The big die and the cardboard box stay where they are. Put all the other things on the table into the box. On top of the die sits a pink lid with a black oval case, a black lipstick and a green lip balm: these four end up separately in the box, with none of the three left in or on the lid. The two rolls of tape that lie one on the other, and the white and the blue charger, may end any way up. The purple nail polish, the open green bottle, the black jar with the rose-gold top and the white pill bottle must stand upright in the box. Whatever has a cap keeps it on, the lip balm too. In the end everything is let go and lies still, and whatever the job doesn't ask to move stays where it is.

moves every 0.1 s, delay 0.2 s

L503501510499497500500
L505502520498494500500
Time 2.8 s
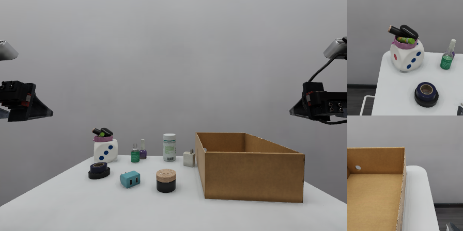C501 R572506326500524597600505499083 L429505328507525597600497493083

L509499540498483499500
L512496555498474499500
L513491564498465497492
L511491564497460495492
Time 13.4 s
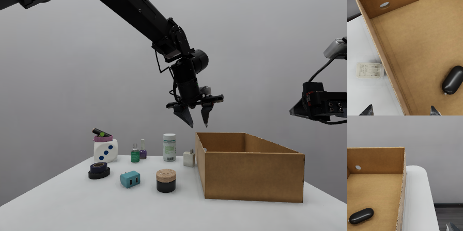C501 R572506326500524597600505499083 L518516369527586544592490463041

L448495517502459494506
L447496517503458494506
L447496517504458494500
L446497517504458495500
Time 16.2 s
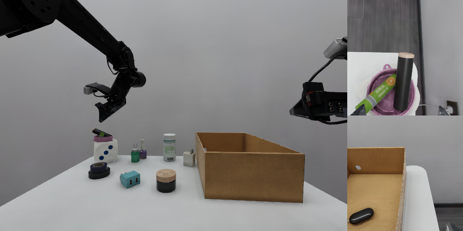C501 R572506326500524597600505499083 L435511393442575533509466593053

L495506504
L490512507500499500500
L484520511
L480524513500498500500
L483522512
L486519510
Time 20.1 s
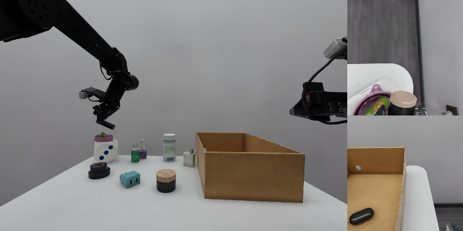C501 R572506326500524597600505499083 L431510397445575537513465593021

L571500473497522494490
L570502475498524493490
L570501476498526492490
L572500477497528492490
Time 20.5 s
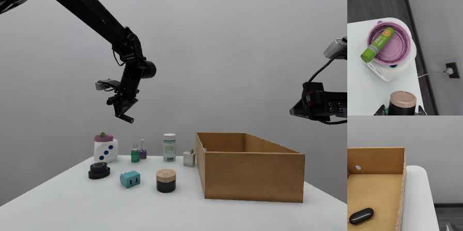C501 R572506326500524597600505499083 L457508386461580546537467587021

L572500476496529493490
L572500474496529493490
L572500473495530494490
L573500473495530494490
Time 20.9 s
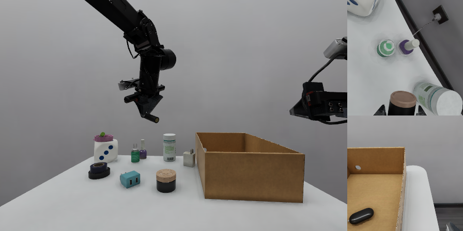C501 R572506326500524597600505499083 L484508376486585551562467571021

L573500473495530494490
L573503472494529496490
L572504471494529496490
L571507469495527496490
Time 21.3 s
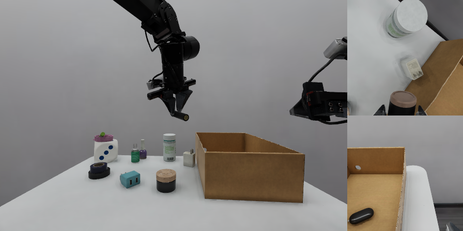C501 R572506326500524597600505499083 L510507366510588547582466546021

L570511469495526496490
L567521470496524496490
L563529471496522497490
L550544478496517498490
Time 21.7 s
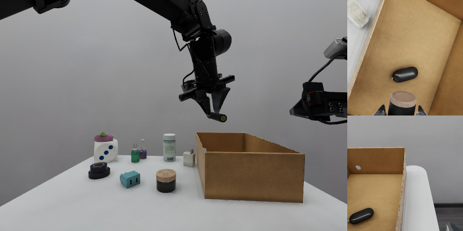C501 R572506326500524597600505499083 L537510355528589536591463519021

L538554483497514499490
L523559493497508499490
L513559498498504499490
L508548500499501499490
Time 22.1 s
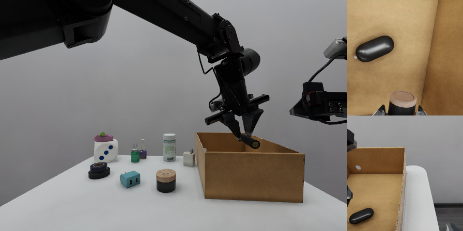C501 R572506326500524597600505499083 L550529349533591527593465504021

L507537502499500499490
L506526502
L504522502499500499490
L504517501
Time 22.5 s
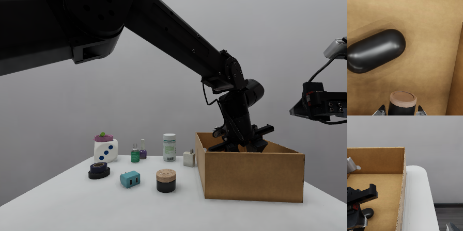C501 R572506326500524597600505499083 L551545348532592525594466504021

L503514501499500500490
L504507501499500499514
L503504500499500499514
L502502500499500499512
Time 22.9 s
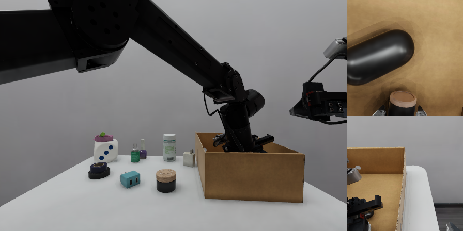C501 R572506326500524597600505499083 L551549349531592525594467504022

L501503499
L501503499
L501503499
L501502500
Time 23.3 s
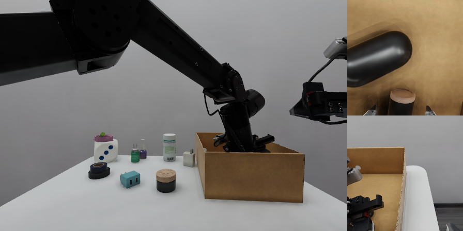C501 R572506326500524597600505499083 L552549349531592525594467504034

hold
hold
hold
hold
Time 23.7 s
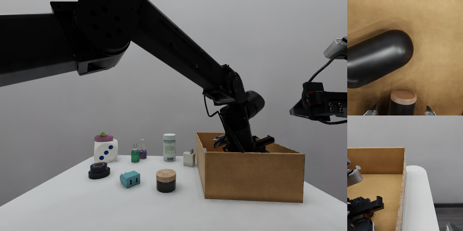C501 R572506326500524597600505499083 L552550349532592524594466504034

L498491501501500500500
L496483501502499501500
L496461501
L497441502503500499500
L489430503502500499500
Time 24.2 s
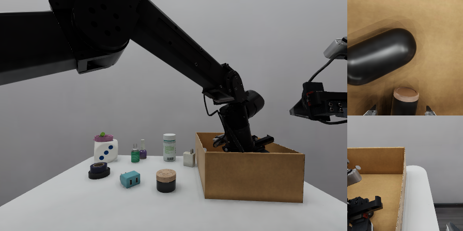C501 R572506326500524597600505499083 L551546349530592524594468505034

L479431505502499501500
L457446511502496504500
L440460516503493507500
L430475521504490508500
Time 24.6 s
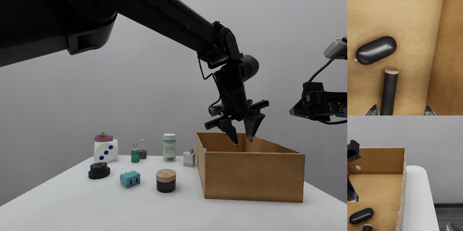C501 R572506326500524597600505499083 L545522350531591527594466506034

L428484524504489509500
L428491524505488509500
L429493523506487509500
L429493524506486509500
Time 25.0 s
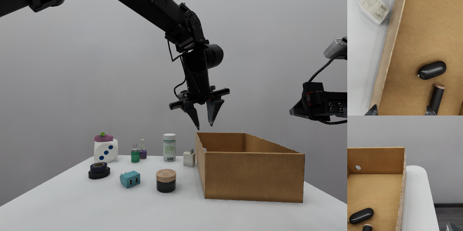C501 R572506326500524597600505499083 L517516358516593533595477519034

L428493525506486509500
L427493524506486510500
L427493524506486510500
L427493523505487510500
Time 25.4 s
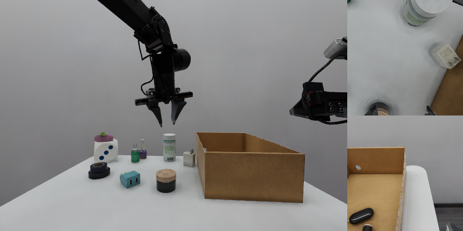C501 R572506326500524597600505499083 L490515367499592539592486536034

L427494523504487510500
L427493522503488510500
L428493521503490510500
L436493518502492508500
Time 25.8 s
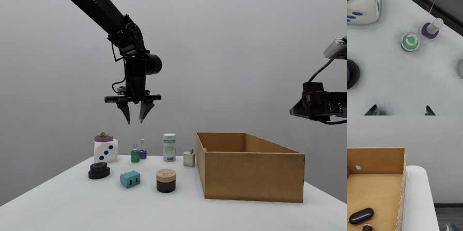C501 R572506326500524597600505499083 L463514376482590541585494552034

L445494516502494507500
L463495510501497505500
L474495507501499504500
L488496503
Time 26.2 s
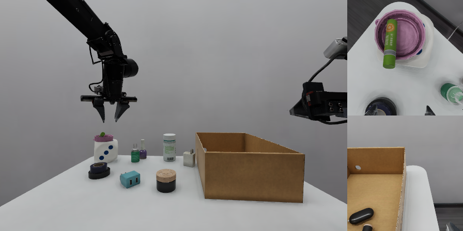C501 R572506326500524597600505499083 L442513382472587540580498560034

L495496501
L498496500
L499496499
L499496499
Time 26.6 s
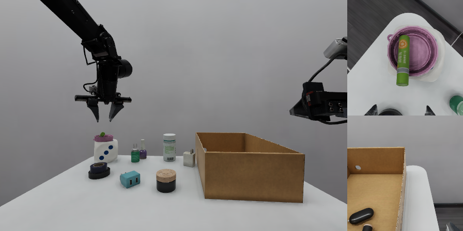C501 R572506326500524597600505499083 L439513383471587540580499560034

L499496499
L498497500
hold
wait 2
L497507504
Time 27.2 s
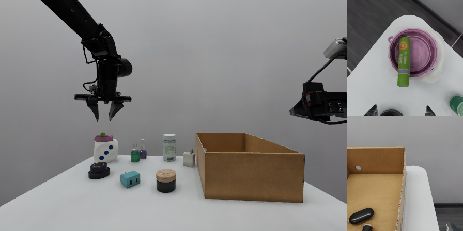C501 R572506326500524597600505499083 L439512383470586541580500559034

L494515508
L491524513
L490530515
L492528513
L494523512
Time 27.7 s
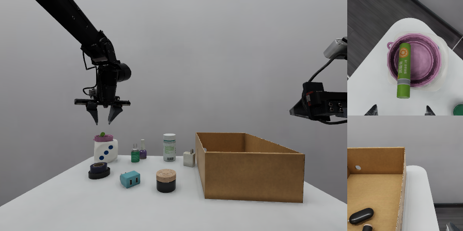C501 R572506326500524597600505499083 L436518386469586540580501560034

L497519510
L498517508
L499514506
L499512505
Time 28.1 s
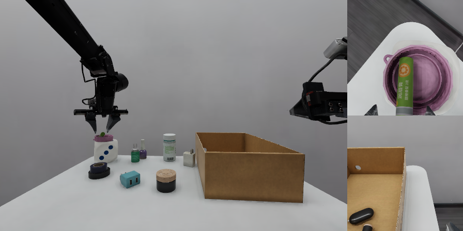C501 R572506326500524597600505499083 L434525389469586541580501560034

L500508503499501499466
L501506502499501499466
L501504501499501499479
L501504501500501499486
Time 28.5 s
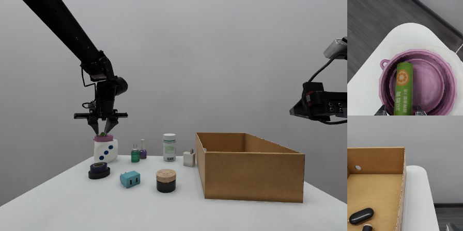C501 R572506326500524597600505499083 L433527390469586541580501559014

L501504501500500498486
L501504501500500498486
L501503501
L501502501
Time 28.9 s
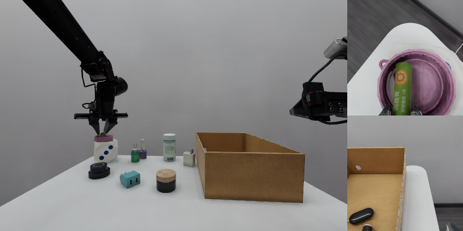C501 R572506326500524597600505499083 L433527390470586541581500559014

L501500500
L501498500
L501498500
hold
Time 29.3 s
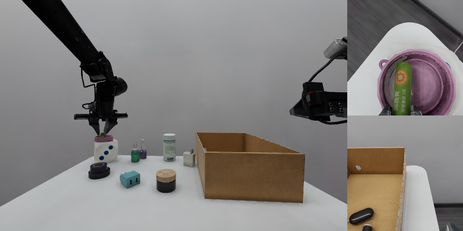C501 R572506326500524597600505499083 L433527391470586541581500559014

hold
hold
L504490499
L507481498
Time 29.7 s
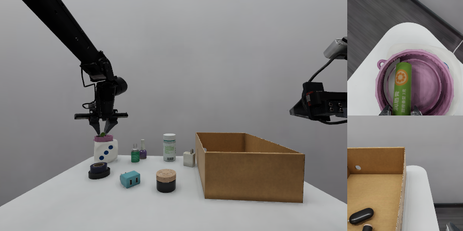C501 R572506326500524597600505499083 L433527391471586541581500559014

L525472498501505501490
L541467497503510502490
L559473498505516503490
L568482498507520504490
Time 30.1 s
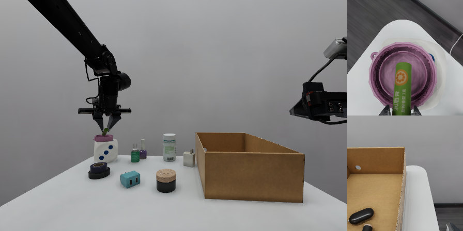C501 R572506326500524597600505499083 L442520390474587542584499554014

L572491498508523505490
L573493500510525504490
L573495501510527503490
L573496501510529503490
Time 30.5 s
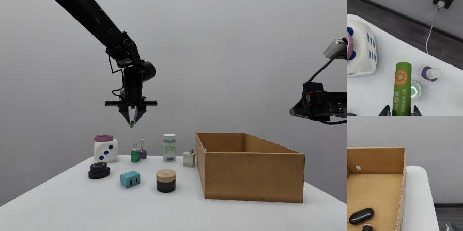C501 R572506326500524597600505499083 L470515389486582556596498527014

L576495501511531501490
L579493501512532499490
L580491501512532498490
L579491500512532497490
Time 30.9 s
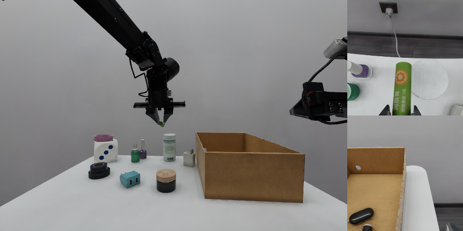C501 R572506326500524597600505499083 L498516387508575565599499489014

L579493499511532496490
L580495498511531496490
L578501497510528495490
L578506496510527495490
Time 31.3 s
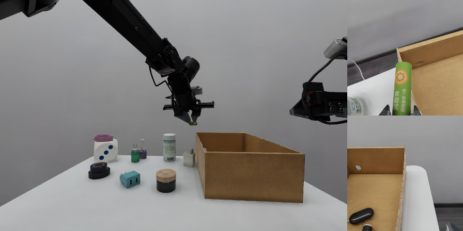C501 R572506326500524597600505499083 L527516387538567564587498451014

L572517496509524494490
L567526496509521494490
L551537497507513494490
L539543498506507494490
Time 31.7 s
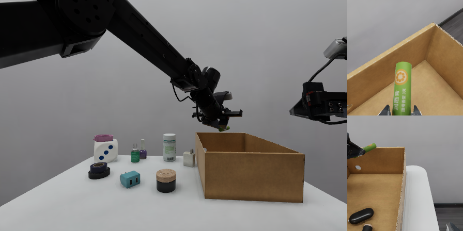C501 R572506326500524597600505499083 L554525386560559555568498427014

L523535501505503496490
L513526502504502497490
L508515503502501499490
L506509503501501499490
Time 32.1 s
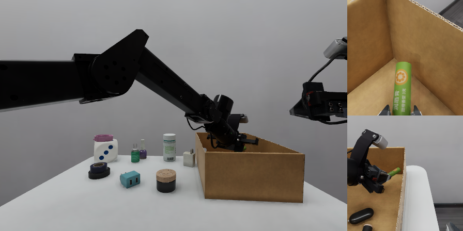C501 R572506326500524597600505499083 L563544384564557552564499423014

L503508501500500501490
L502507500499500501490
L502502501500500500514
L502497501501500500514
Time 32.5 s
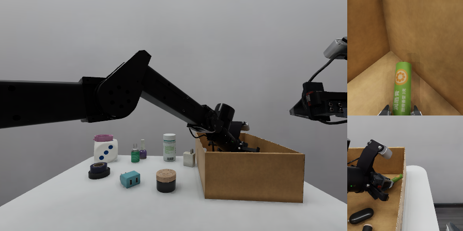C501 R572506326500524597600505499083 L564549385563558552564499423014

L502494501501500499511
L502495501
L502496501
L502495501
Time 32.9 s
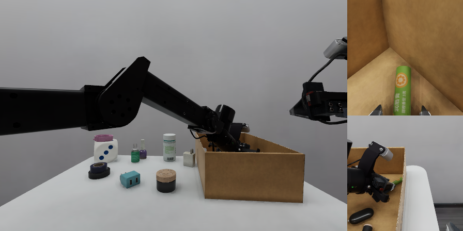C501 R572506326500524597600505499083 L564549385563558551564499423026

L502497500
L501498500
L501498500
L501498500
L501496501
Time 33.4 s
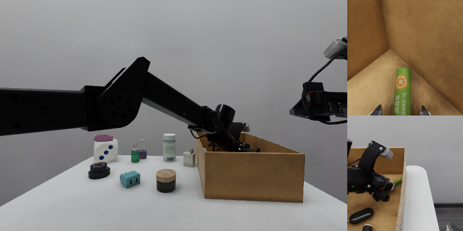C501 R572506326500524597600505499083 L564549385563558551564499423026

L501497501
hold
hold
hold
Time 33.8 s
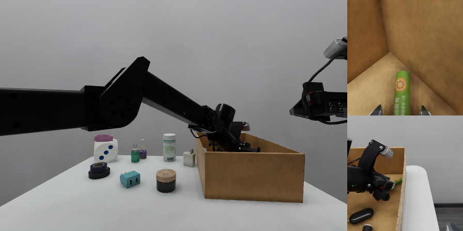C501 R572506326500524597600505499083 L564548385564557552564499423026

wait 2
L494496499501500500500
L488490499502499500500
L484461502502498499500
L482433506503497498500
L470425506502494499500
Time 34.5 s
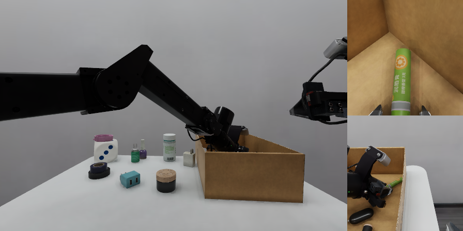C501 R572506326500524597600505499083 L560548383561560551564499423026

L459432502500492501500
L442453500498489501500
L431466500498487501500
L426479502500486500510
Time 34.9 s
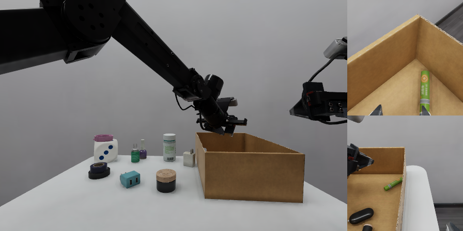C501 R572506326500524597600505499083 L546522384557560557571500429026

L424485503501485499510
L424492502501484498517
L424496502501484498513
L424498502502483498519
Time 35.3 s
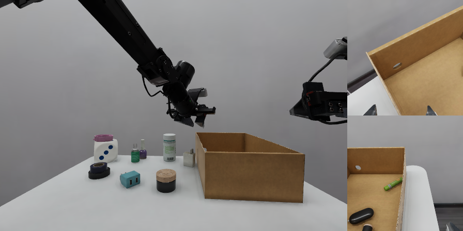C501 R572506326500524597600505499083 L517518383544562565582501443041

L423498502502483499513
L424497501501484499518
L424498501501484499513
L423500500501485499518
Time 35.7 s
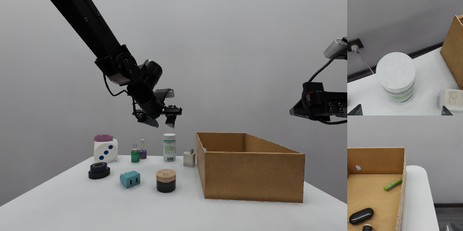C501 R572506326500524597600505499083 L488518383530561573592501462064

L423501500501485499513
L424500499501487499507
L425500499501489499500
L436500498501492500500
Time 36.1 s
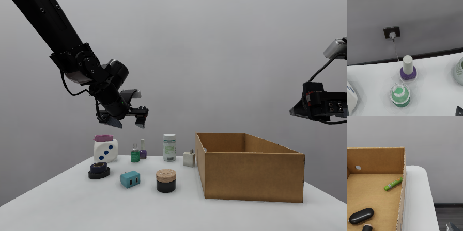C501 R572506326500524597600505499083 L457519382514561578598501482082

L445501498501495500500
L463500498501498500500
L476500499
L490499499
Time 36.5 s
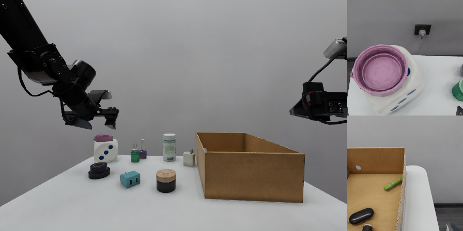C501 R572506326500524597600505499083 L435520382506561579600500493082

L498499499
hold
hold
hold
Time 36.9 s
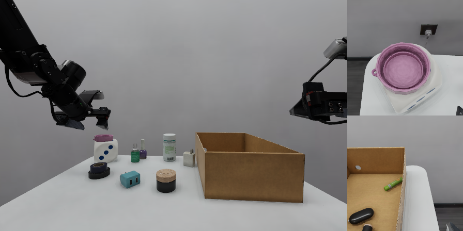C501 R572506326500524597600505499083 L432519382506561579600500492082

hold
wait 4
L496504507500502500500
L494507514500505500500
L496515523500511500500
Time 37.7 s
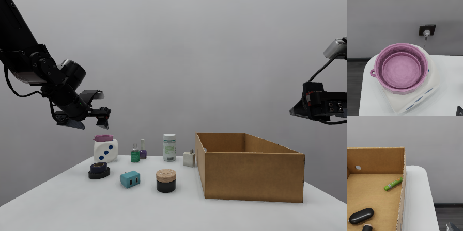C501 R572506326500524597600505499083 L433519382508560580600500490082

L501519528500517501500
L506519525500514500500
L508516521500508500500
L507512516
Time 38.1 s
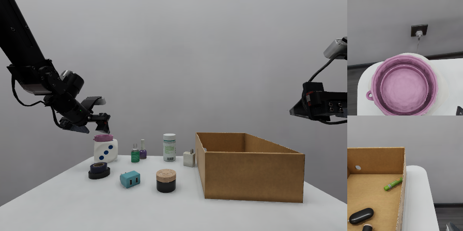C501 R572506326500524597600505499083 L431526391519560577597500476082

L506510514
L505508510
L504507508
L502504504500500500460
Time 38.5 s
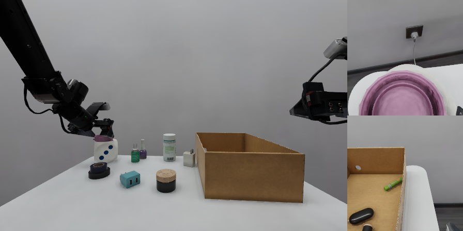C501 R572506326500524597600505499083 L433529396521560577596500473082

L501502502500500500460
L501501501500500500460
L501500501500500500460
L500499501500500500460
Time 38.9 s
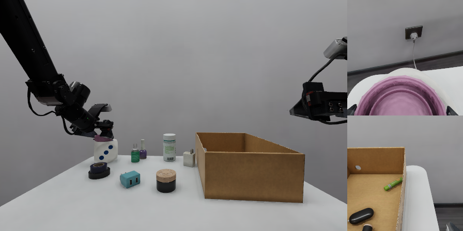C501 R572506326500524597600505499083 L433530397522560577596500473066

L501498501500500500460
L501498501
hold
hold
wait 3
